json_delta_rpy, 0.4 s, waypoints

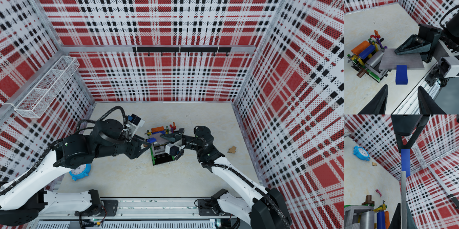R 233 -31 298, 26 97 -2, 53 -12 84, 3. L 175 36 349, 45 -66 -60, -64 -71 30, 42. Camera -124 -71 879, 65 0 -76, 0 -100 0

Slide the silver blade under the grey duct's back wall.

{"right": {"grip": 0.00}, "left": {"position": {"x": 15.9, "y": -20.3, "z": -12.6}, "rotation": {"roll": -0.9, "pitch": -0.9, "yaw": 0.7}, "grip": 0.44}}
